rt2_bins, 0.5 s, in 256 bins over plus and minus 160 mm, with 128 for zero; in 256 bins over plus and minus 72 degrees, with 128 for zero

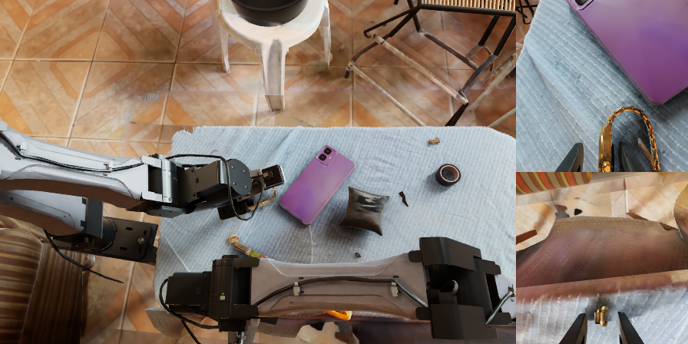R -71 70 14, 0 -2 -100, 3 100 -2, 27. L 141 107 25, 43 -44 -79, -88 -39 -26, 31. Camera -86 5 718, 35 13 -93, 16 -98 -8

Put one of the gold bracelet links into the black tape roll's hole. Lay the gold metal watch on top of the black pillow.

0 129 126 138 128 128 128 244 127 128 128 128 129 128 248
